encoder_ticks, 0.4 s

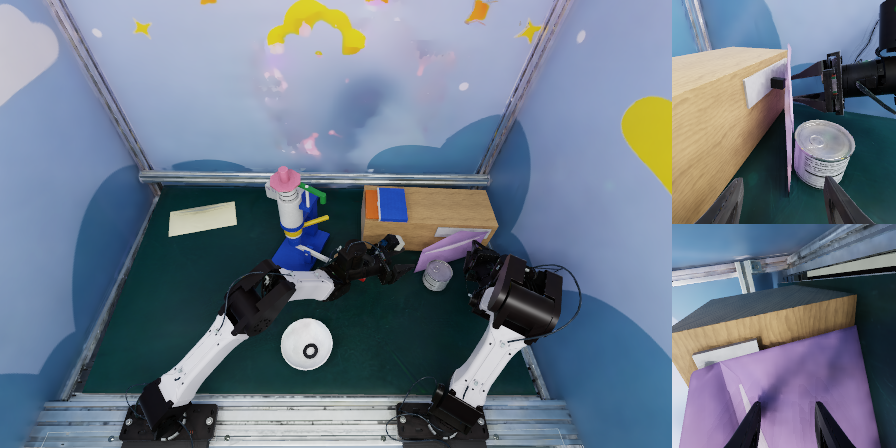R joints -30 115 40 57 -28 89, 436 -478 78, 96 -4 -27, -26 15 -95, 39. L joints -50 151 103 41 21 1, 392 -266 91, 31 -94 -11, -95 -32 1, 58. Camera -131 -47 880, 63 -2 -77, -1 -100 2
1706,3358,2501,2700,1728,3057,39,1475,3765,3221,2515,2285,2062,58

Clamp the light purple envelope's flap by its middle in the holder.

1709,3358,2499,2712,1732,3057,40,1476,3765,3224,2526,2287,2063,58
